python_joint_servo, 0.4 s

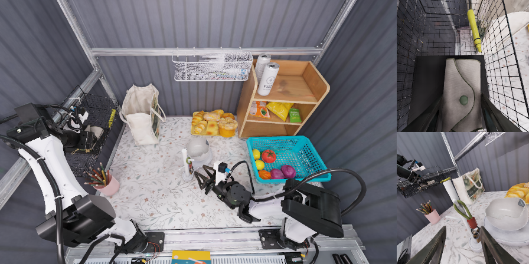R joints 62 97 25 77 18 21, 238 43 172, 72 69 8, 66 -64 -39, 56. L joints 38 91 109 -74 18 39, 320 497 310, 60 10 -79, -5 -99 -16, 59. Camera -59 55 792, 64 -1 -77, -2 -100 -1
right.servo_j([1.089, 1.698, 0.429, 1.348, 0.312, 0.366])
right.gripper.move(0.056)
left.servo_j([0.672, 1.594, 1.895, -1.293, 0.314, 0.687])
left.gripper.move(0.059)

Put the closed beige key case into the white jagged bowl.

right.servo_j([1.121, 1.485, 0.306, 1.251, 0.383, 0.353])
left.servo_j([0.655, 1.625, 2.045, -1.377, 0.275, 0.682])
left.gripper.move(0.054)
